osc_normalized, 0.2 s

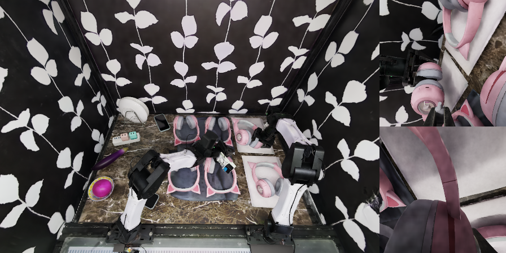R 427 -331 109, 16 15 -98, -45 -87 -21, 57. L 341 -164 156, 23 -89 -39, -19 35 -92, 10. Camera -109 58 897, 64 -1 -77, 0 -100 2

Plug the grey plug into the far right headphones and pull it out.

[0.000, 0.000, 0.000, 0.000, 0.000, 0.000, 0.63, -0.003, 0.003, -0.004, 0.005, 0.004, -0.002, 1.00]
